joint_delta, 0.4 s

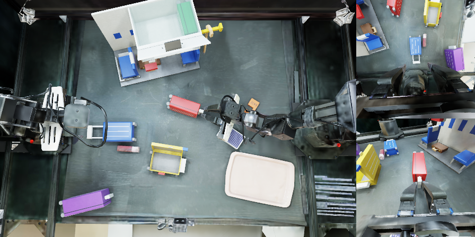R joints 1 12 60 23 -50 -7, 50 -73 41, 27 87 -42, 95 -30 -1, 10. L joints -10 -42 40 4 75 -12, -17 278 205, 1 -30 -95, -100 -1 0, 62. Camera -112 0 867, 17 1 -99, 1 -100 -1

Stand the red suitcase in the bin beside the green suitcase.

R535359477670631323490
